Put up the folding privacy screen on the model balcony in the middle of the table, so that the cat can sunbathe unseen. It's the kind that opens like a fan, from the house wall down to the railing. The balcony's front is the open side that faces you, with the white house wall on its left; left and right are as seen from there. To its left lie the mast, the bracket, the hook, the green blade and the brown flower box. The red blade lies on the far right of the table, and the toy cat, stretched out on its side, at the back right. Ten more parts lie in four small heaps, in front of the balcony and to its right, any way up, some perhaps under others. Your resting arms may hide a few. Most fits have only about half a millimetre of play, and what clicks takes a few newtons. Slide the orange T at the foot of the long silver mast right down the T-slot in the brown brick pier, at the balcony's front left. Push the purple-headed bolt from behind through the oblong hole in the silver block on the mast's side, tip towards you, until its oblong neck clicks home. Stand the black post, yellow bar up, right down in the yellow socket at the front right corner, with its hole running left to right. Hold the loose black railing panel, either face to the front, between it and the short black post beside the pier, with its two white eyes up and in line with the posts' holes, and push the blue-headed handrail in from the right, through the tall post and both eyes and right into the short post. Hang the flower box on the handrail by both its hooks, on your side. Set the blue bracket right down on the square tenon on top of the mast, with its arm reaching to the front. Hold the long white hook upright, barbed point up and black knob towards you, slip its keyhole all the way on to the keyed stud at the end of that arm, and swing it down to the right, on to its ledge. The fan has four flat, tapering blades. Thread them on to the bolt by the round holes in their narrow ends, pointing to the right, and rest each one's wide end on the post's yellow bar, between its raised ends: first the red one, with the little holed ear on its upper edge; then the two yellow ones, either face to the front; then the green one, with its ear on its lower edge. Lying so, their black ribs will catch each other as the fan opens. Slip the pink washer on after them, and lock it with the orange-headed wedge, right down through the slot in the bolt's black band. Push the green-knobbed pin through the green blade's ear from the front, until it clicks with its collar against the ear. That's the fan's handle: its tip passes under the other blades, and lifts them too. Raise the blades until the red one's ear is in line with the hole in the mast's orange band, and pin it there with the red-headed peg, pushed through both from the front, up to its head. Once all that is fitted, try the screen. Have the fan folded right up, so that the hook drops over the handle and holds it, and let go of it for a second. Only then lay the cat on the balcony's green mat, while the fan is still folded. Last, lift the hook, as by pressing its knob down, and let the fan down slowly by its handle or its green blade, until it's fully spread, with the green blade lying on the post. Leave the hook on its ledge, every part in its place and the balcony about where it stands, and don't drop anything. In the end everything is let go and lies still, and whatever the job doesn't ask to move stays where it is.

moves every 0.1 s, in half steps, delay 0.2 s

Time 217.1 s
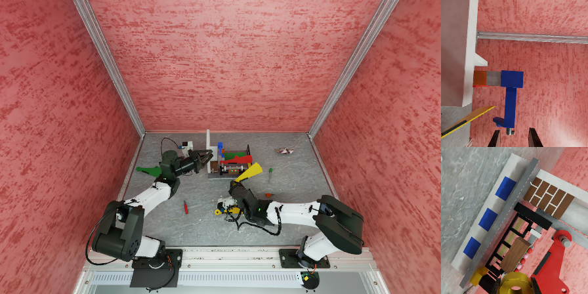C550 R514693354472542587448418523026 L491656370585502553502400501024

R474418515544526557490
R486454528534524546490
R496474531527522536490
R502480531521518531490
R506468527518516529490
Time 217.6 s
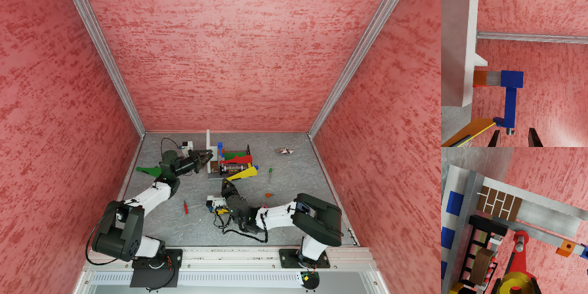C550 R505687354472517594467406507026 L491656370585502553502400501024

R508462531516514524490
R509460535514514520490
R510462540513514519490
R507464541511514518490
R504462538510512516490
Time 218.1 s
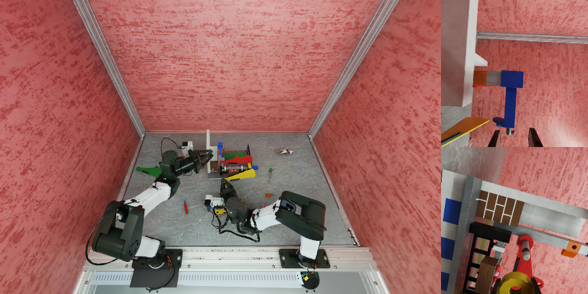C550 R504690356474511596472404504026 L491656370585502553502400501024

R501464535510510516490
R503466537511510515490
R502468531509510514490
R503466527509508514490
R503462521508508515490
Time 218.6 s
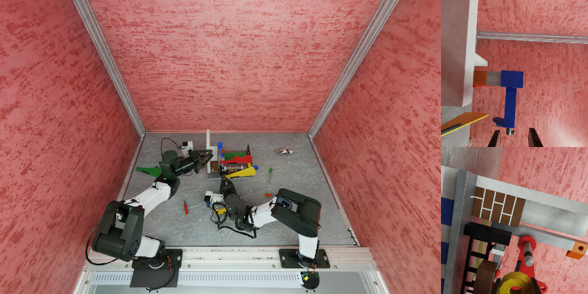C550 R504691361477510597473404503026 L491656370585502553502400501024

R504462520508508515490
R504462520508508515490
R504462520508508515490
R504466517508508512490
R505478510505506510490
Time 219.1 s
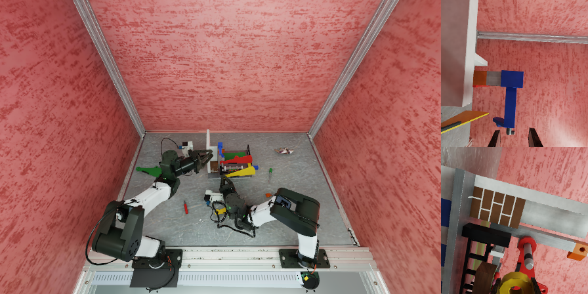C550 R504689362477509597475403503026 L491656370585502553502400501024

R505490504503504505490
R504498501
hold
R503504500
R500506500
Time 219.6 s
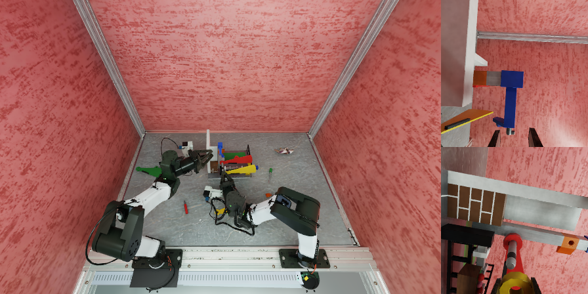C550 R504685363479504598481402500026 L491656370585502553502400501024

R500506500
R500504500
hold
hold
hold
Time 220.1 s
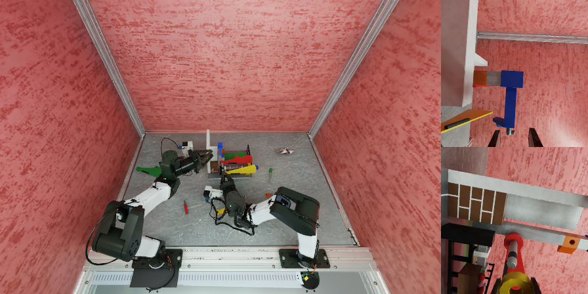C550 R504686363479504598481402500026 L491656370585502553502400501024

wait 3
R503506503500504497490
R505510507501508496490
R499510507502506494490
R491506511501502496490
R491496508
R488492508
R485496508503498500490
R486498507
